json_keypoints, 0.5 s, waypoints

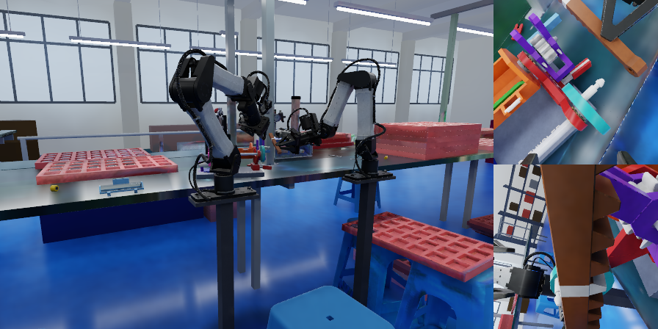R 233 -26 127, 4 98 -18, 37 -18 -91, 9. L 182 95 180, 53 -51 -67, -81 -53 -24, 47. Camera -882 649 288, 89 -42 -18, -43 -90 0
{"right": {"points": [228.3, -144.1, 149.1, 227.9, -23.6, 140.3, 238.5, -28.9, 114.0]}, "left": {"points": [118.2, 156.6, 261.0, 154.6, 77.2, 172.1, 209.3, 113.1, 187.9]}}

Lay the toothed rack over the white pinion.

{"right": {"points": [234.4, -131.6, 162.9, 237.5, -11.4, 156.7, 246.7, -14.2, 139.1]}, "left": {"points": [118.1, 156.7, 261.0, 154.0, 76.8, 172.2, 209.5, 113.1, 188.2]}}
